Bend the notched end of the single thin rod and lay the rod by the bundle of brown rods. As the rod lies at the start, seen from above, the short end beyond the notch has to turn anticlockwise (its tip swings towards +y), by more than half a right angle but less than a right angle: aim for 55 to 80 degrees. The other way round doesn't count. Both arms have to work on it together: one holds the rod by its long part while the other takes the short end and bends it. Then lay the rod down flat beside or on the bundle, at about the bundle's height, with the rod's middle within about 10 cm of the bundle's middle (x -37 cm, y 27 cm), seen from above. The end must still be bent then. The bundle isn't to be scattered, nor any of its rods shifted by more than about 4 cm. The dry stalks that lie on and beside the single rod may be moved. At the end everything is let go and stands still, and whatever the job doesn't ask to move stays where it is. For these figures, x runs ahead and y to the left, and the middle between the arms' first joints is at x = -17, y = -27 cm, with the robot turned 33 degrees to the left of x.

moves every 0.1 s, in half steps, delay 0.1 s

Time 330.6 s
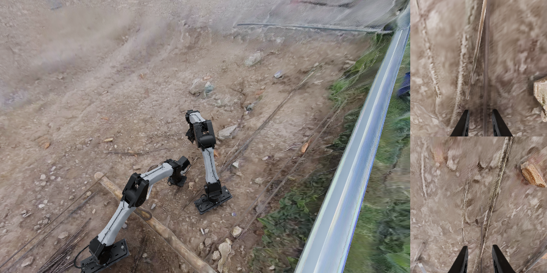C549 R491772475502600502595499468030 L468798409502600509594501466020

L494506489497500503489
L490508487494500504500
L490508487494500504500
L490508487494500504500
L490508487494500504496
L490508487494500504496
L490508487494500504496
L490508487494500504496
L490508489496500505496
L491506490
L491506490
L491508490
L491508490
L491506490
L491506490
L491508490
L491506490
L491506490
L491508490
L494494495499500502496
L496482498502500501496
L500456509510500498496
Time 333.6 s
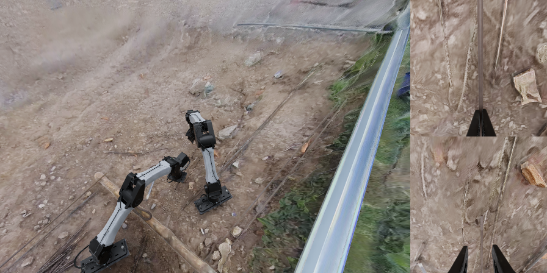C549 R491772475502600502595499467030 L469788411505598517594501466005

L511460516513500495496
L509466515511500496496
L510468513511500496496
L511470514511500496496
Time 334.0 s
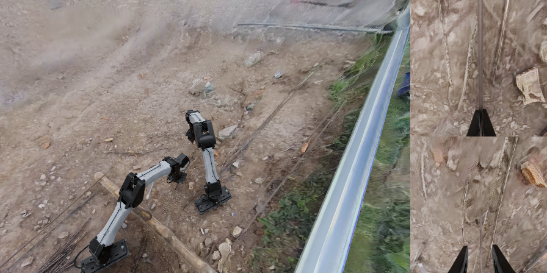C549 R491772475502600502595499467030 L469788411504599516594502466005

L510474513509500495496
L511472514509500495496
L511472514509500495496
L513470515511500496496
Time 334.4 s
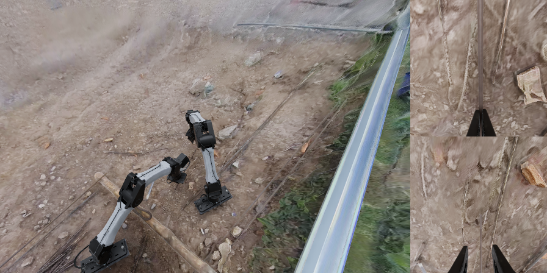C549 R491772475502600502595499467030 L469789410504599516594502466005

L513470515511500496496
L511470514511500496496
L511470516509500495496
L511470516509500495496
L511470516511500496496
L511470516511500496496
L511470516509500495496
L511470516509500495496
L511470516511500496496
L511470516511500496496
R500516496 L506480511506500496496
R501534494 L502492505503500499496
R501558487 L502492505
R501570483 L502490505
R501568487498498499500 L504490506
